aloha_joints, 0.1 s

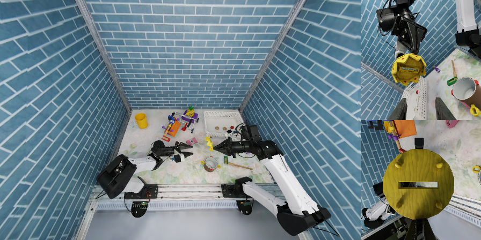R joints 14 51 61 -63 -47 52, 163 -133 273, 21 81 -55, -25 -50 -83, 10. L joints -38 78 21 66 52 42, 175 2 227, 0 -100 9, -66 -6 -75, 38. Camera -138 74 864, 65 -1 -76, -1 -100 1
[-0.662, 1.362, 0.358, 1.147, 0.914, 0.737, 0.41, 0.249, 0.897, 1.068, -1.100, -0.817, 0.903, 0.11]

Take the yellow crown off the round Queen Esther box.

[-0.635, 1.269, 0.352, 1.119, 0.923, 0.458, 0.34, 0.298, 0.822, 0.988, -0.846, -0.966, 1.036, 0.00]
